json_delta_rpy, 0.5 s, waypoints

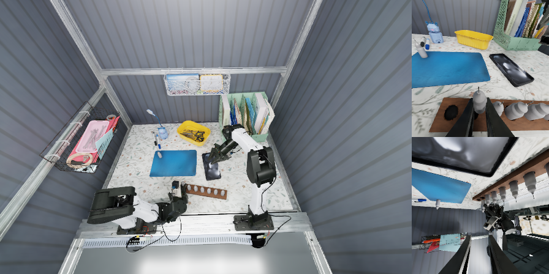R 290 -94 165, -33 71 -63, -91 -41 1, 27. L 190 71 64, 93 -22 -30, -19 -97 12, 19. Camera -130 -60 892, 63 -1 -77, -3 -100 -1

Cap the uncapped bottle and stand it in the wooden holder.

{"right": {"grip": 0.30}, "left": {"position": {"x": -1.1, "y": 10.2, "z": -9.3}, "rotation": {"roll": 4.1, "pitch": 0.1, "yaw": 0.7}, "grip": 0.16}}
